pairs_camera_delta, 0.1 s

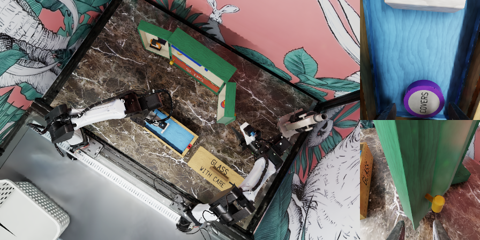R 238 30 1078, -57 -67 46, 78 -62 8, 29. L -151 -18 1163, 9 15 98, -53 85 -8, 56. Camera 1229, 0 -12 -99

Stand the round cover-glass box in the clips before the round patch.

R: position x=+0 y=+0 z=+0 grip=+1 | L: position x=+0 y=+1 z=-2 rotation rx=-0.2 ry=-0.4 rz=+0.1
